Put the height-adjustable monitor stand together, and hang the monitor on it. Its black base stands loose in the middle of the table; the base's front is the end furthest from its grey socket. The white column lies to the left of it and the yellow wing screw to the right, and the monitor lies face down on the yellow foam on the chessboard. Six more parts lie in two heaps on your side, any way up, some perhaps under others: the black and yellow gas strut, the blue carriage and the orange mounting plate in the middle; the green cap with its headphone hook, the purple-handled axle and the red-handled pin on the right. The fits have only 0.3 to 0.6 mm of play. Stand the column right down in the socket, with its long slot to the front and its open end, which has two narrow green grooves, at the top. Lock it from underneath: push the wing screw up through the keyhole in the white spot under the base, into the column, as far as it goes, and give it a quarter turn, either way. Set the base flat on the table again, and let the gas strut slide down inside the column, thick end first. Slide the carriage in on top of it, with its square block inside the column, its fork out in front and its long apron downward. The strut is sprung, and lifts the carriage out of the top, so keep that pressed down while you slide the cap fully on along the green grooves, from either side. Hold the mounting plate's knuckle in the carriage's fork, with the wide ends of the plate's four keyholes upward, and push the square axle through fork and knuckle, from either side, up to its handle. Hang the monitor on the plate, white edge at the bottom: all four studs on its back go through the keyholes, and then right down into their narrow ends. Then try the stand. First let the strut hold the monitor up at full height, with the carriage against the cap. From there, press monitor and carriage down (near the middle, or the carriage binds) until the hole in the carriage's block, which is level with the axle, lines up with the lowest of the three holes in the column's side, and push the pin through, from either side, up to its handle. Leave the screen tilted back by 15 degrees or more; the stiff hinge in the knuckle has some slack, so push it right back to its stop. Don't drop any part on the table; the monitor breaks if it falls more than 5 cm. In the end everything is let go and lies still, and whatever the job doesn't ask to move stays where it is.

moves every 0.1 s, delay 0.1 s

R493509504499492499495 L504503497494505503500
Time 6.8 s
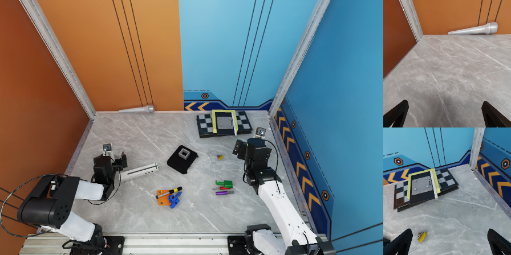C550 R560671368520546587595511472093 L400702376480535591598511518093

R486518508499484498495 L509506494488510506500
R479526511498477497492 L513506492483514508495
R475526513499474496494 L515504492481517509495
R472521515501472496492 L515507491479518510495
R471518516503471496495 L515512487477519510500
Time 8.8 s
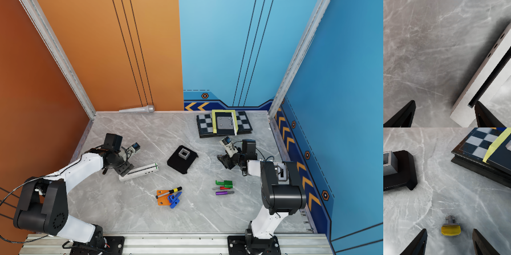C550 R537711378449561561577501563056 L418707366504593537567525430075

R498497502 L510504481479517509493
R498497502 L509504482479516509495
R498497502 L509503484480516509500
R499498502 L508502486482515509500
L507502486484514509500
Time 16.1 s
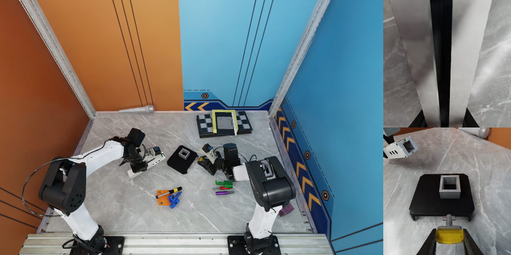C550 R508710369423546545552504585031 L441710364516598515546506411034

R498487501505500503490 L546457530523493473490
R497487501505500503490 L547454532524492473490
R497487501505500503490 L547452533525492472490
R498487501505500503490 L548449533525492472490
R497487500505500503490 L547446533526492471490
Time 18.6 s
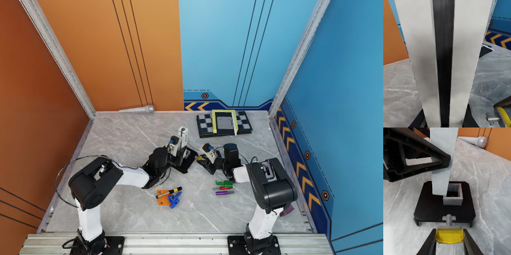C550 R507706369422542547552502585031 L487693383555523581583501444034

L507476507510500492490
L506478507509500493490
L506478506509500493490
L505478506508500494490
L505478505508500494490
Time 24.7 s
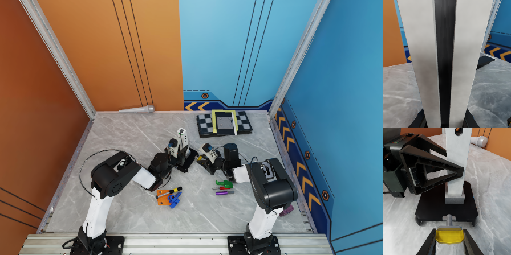C550 R507706369422542547552502585031 L489698388556507583583492445034

L484493508484502479490
L482492509482502477490
L480493509480502475490
L478494509480502474490
L478496509480503474490
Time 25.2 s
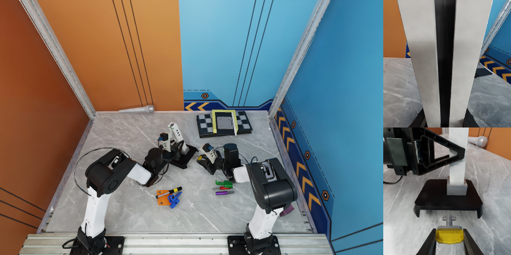C550 R507706369422542547552502585031 L483695393557505582578467447034

L478497509480503475490
L478499509481503475490
L479500508481502475490
L479502509481502476490
L480503509481502475490
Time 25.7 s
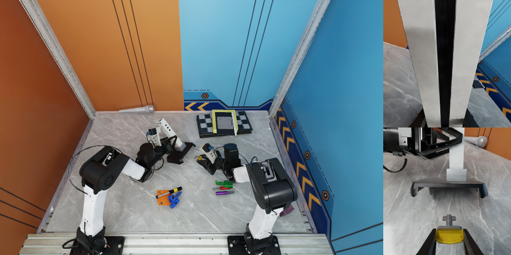C550 R507706369422542547552502585031 L475695398559504581565438456034

R501500502501501499490 L480506509481502475490
R502499504502501498490 L481508510481502475490
R493493508509502495490 L483504508480502476490
R484486512516503492490 L483499507479502477490
R475479512521502491490 L484495503478501478490
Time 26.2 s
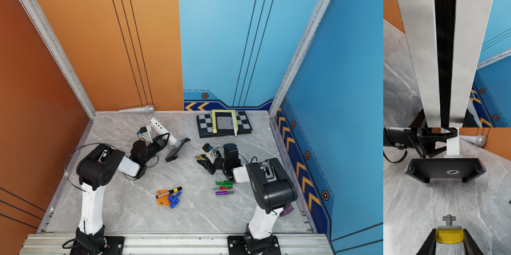C550 R507707369424543548553499585031 L466697402559505581546416471034

R472472514525502491490 L486491501478501478490
R472468515526502492490 L487486495478500480490
R472466516526502492490 L488480491479500481490
R480470516521502495490 L494478489486501484490
R482469516520502496490 L496473487489502485490
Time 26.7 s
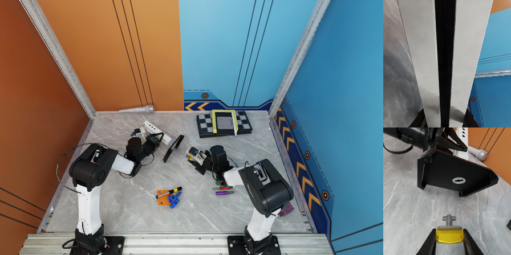C550 R496704369427542555550478584031 L459701404556514582532405495034

R483471515518502497490 L498469487492502485490
R480470513518500497490 L498465486492501485490
R484474511515500498490 L500463489496502486490
R487476511513501499490 L501460491499502487490
R488479510512501499490 L501458492501502487490
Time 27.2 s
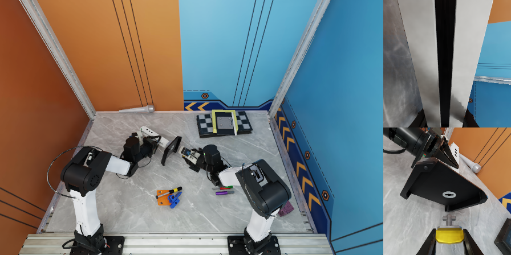C550 R490699371429537560547461579031 L456703399555526580525404514034

R486479510512501500490 L501456492502501487490
R486479510512500500490 L502454492502501487490
R487481510511500500490 L502452493503501487490
R488483509510501500490 L502450494504501486490
R487485508509501499490 L502449495505501486490
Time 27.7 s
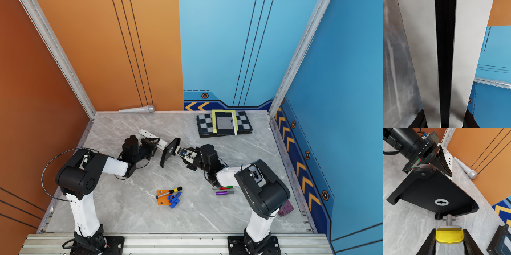C550 R487696372429533563545453576031 L455705396554532578522405524034

R489488508508501500490 L503448498507501487490
R492489508506501500490 L504447500509502487490
R495492508505501501490 L505447502510502487490
R495493507504501501490 L505447502511502488490
R495493507504500501490 L506447502511502488490
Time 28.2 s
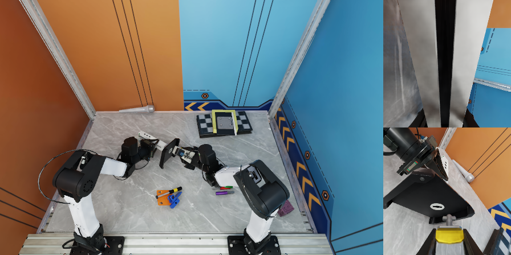C550 R485694373430532564545449574031 L454705394553535577521406528034

R495493507504500501490 L506447502511502488490
R496493505503500501490 L506449502511502489490
R497495503 L505457503510502491490
R498497501 L504469503508501494490
L502482503506501496490
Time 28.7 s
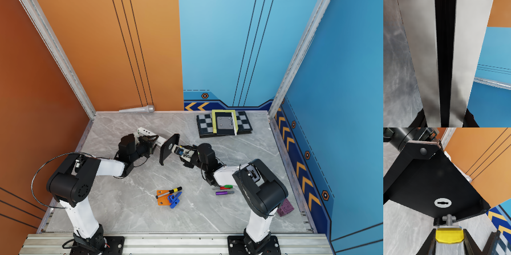C550 R484692374430529565545447572031 L455695394557526578513403523034

L500493503503500499490
L500497502
L499499502
L499500502
L499500502
R497501503499499501490 L499500502
R495501505498499503490 L499500502
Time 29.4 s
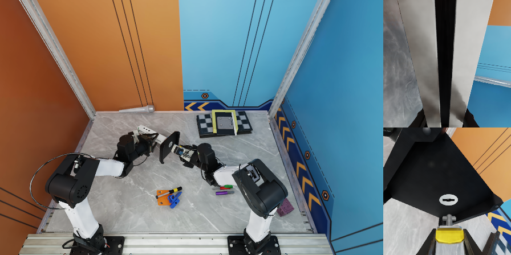C550 R483692374430529565545447572031 L456692395558522578510402519034

R494501505498498503490 L499500502
R494500504498499503490 L499500502
R493499503498499503490 L499500502
R492498503499499502490 L499500502
R492499501
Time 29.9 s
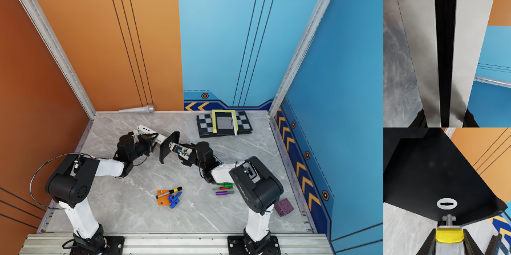C550 R481693377429528565546448572031 L456692395558522579511402519034

R494500500
R497500499
hold
hold
hold
